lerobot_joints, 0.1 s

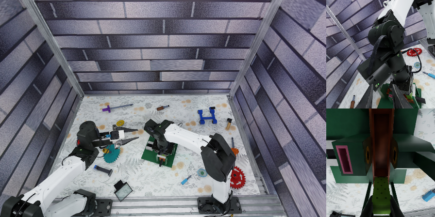R joints 49 107 83 -64 1 65, 237 -43 95, 2 1 -100, -30 -95 -1, 23. L joints -16 61 35 22 62 30, 236 81 294, 19 -98 -4, -88 -15 -45, 31. Camera -115 -36 903, 63 -1 -78, -2 -100 0
{"right_j1.pos": 48.6, "right_j2.pos": 107.5, "right_j3.pos": 83.3, "right_j4.pos": -64.3, "right_j5.pos": 0.8, "right_j6.pos": 65.4, "right_grip.pos": 25, "left_j1.pos": -16.4, "left_j2.pos": 60.9, "left_j3.pos": 34.9, "left_j4.pos": 22.1, "left_j5.pos": 61.9, "left_j6.pos": 30.3, "left_grip.pos": 32}

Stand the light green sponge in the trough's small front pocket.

{"right_j1.pos": 48.6, "right_j2.pos": 108.2, "right_j3.pos": 82.5, "right_j4.pos": -63.0, "right_j5.pos": 0.7, "right_j6.pos": 65.4, "right_grip.pos": 0, "left_j1.pos": -16.4, "left_j2.pos": 60.9, "left_j3.pos": 34.9, "left_j4.pos": 22.1, "left_j5.pos": 61.9, "left_j6.pos": 30.3, "left_grip.pos": 32}
